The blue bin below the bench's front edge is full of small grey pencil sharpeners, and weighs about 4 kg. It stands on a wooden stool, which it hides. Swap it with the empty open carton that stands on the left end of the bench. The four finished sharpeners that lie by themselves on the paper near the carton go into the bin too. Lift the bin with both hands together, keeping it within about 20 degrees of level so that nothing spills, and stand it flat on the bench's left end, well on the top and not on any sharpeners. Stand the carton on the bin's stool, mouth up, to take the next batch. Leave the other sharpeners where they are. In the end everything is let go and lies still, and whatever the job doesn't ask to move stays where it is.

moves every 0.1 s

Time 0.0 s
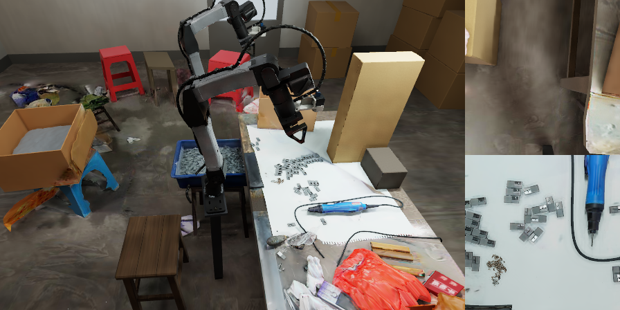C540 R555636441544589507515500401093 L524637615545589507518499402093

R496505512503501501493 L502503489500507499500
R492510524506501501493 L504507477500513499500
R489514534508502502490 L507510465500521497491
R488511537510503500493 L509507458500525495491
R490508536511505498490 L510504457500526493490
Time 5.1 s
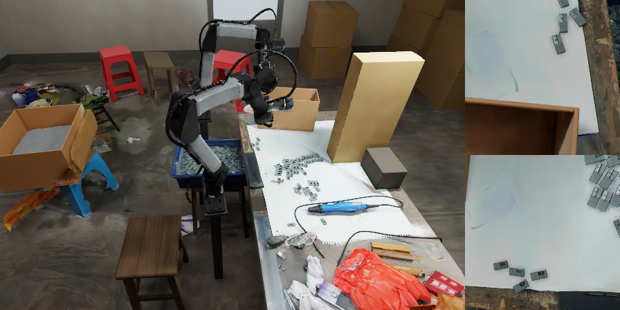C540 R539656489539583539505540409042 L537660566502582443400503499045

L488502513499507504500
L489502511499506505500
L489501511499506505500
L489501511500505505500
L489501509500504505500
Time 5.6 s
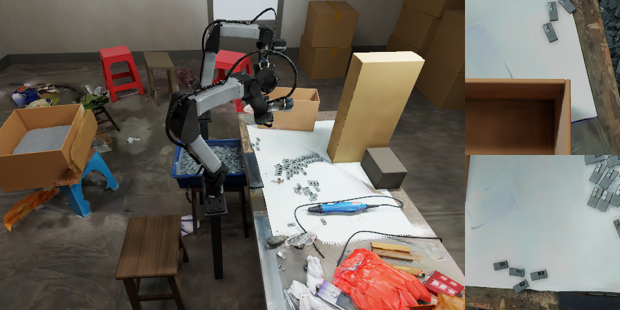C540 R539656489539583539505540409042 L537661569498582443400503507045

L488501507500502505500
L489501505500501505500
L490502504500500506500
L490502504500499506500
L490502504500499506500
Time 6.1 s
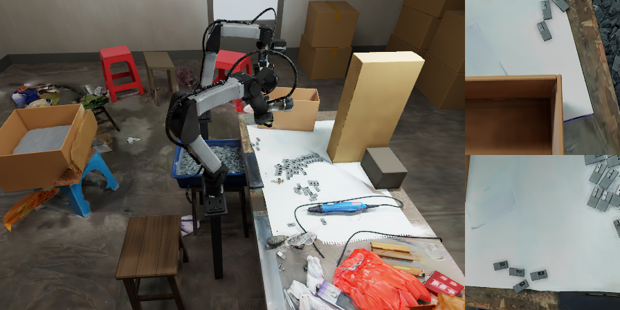C540 R539656489539583539505540409042 L536661570496582443401502510045

L492501503500499505500
L494501502500499504500
L496501501
L498501501
hold
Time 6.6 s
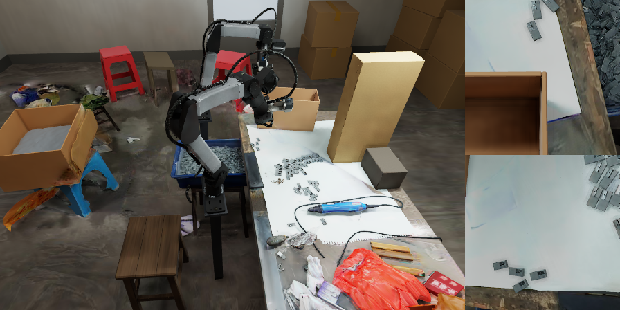C540 R539656489539583539505540409042 L534660571494581442400499509045

hold
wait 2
L499513500
L497524501
L498533501
L503532501500500496500
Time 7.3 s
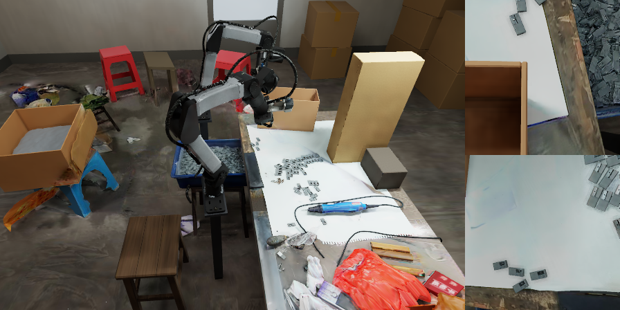C540 R539656489539583539505540409042 L531669571489581442401492509045

L507527501500500493500
L508524500500501492500
L508513500500501492500
L508504500500501492500
L507500501501500493500
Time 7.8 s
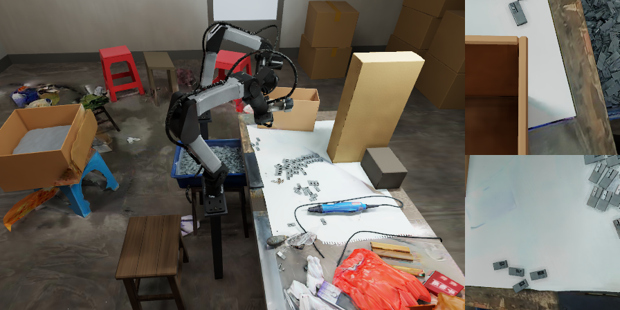C540 R539656489539583539505540409042 L531677571489580442401493509045

L506500501501500494500
L506500501501500494460
L506500501501500495460
L502499501501500497476
L498498501
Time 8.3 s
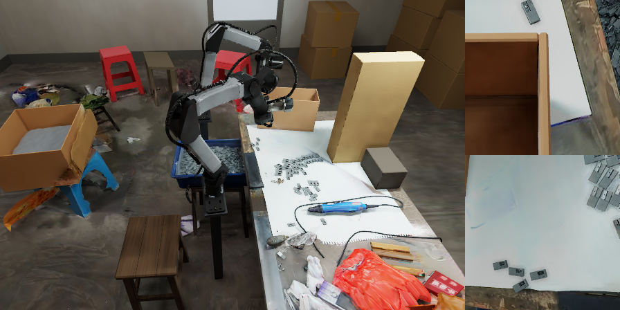C540 R539656489539583539505540409042 L533677571493581441400499510003

L498498501
L498498501
L498498501
L498489501
L498479501
L498467501
L499456500
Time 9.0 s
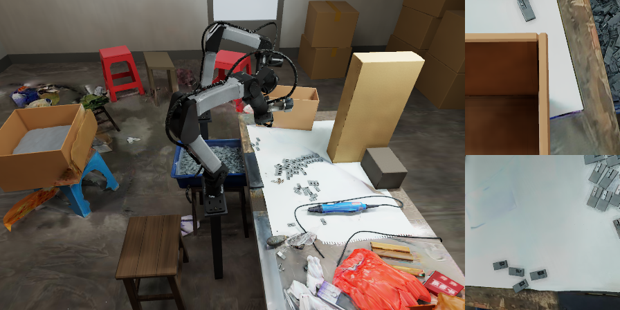C540 R539656489539583539505540409042 L532673572492582444400496508003

L501463498
L504474496497501496498
L505485495496502495498
L507488495496502494498
L510488494496502492498
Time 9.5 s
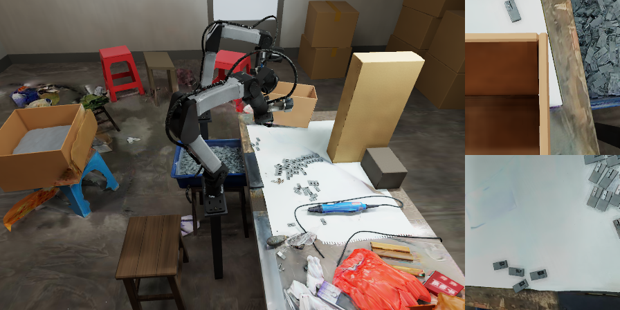C540 R539656489539583539505540409042 L530668573488583446401491507003

L511488494496502491498
L511488494496502492498
L510490494496502492498
L507492494496502494498
L504495495496502496498
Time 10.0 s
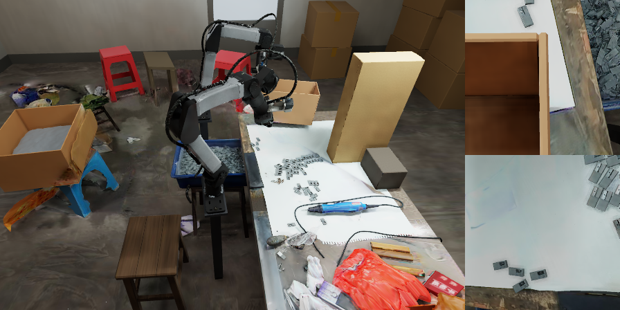C540 R539656489539583539505540409042 L532666572492583444400496508003

L502497496497501498498
L501498497
L501499499
L500499499
hold
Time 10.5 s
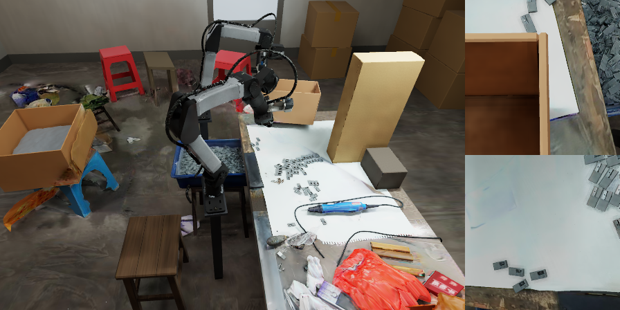C540 R539656489539583539505540409042 L533666571493581442400498509003

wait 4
L488500491
L477499482500498500498
L469499477
L464500472500497503498
L466503472500496504498
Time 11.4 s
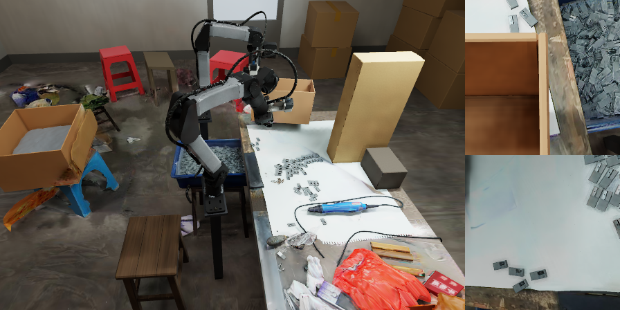C540 R539656489539583539505540409042 L522662564495582442400501510003

L469507473500494504498
R500501501499498500500 L470507474501494504498
R499503502499495501500 L471506474501493503498
R499504504498493501500 L474506474501493502498
R499506505498491502500 L474507474501492502498
